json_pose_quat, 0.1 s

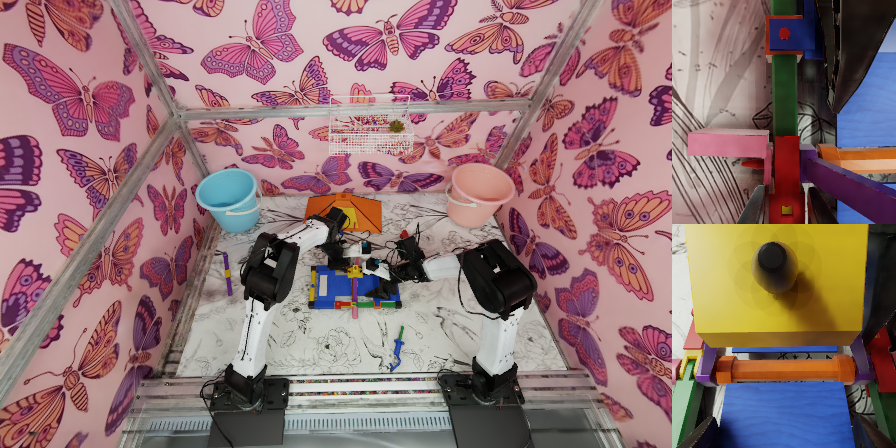R 307 -31 27, 1 82 -57, 100 -2 -1, 75. L 375 32 25, -5 -41 -91, -100 3 4, 23. Camera -118 65 872, 63 0 -78, -2 -100 -2
{"right": {"position": [0.307, -0.031, 0.027], "rotation": [0.325, -0.635, -0.619, -0.329], "gripper": 0.075}, "left": {"position": [0.375, 0.032, 0.025], "rotation": [0.168, 0.683, -0.699, 0.132], "gripper": 0.023}}

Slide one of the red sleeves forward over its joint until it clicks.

{"right": {"gripper": 0.061}, "left": {"position": [0.376, 0.033, 0.025], "gripper": 0.029}}
